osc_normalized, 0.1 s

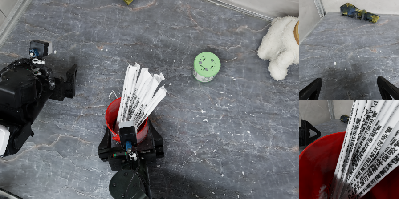R 290 112 61, 83 50 -26, 52 -85 0, 94. L 371 351 55, 86 17 -48, 17 -98 -3, 94. Camera 148 -1 755, 31 13 -94, 38 -92 0

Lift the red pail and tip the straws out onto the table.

[-0.002, -0.001, -0.007, 0.000, 0.000, 0.000, -1.00, 0.000, 0.000, 0.000, 0.000, 0.000, 0.000, -1.00]
